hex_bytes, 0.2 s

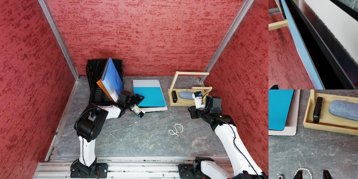R 366 699 417, -12 73 67, 99 1 16, 27. L 54 804 541, 68 48 55, -48 86 -16, 84. Camera 895, 1 78 63, 100 -2 0

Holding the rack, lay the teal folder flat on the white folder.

800800800800800800B7B80B8577C5679842805184
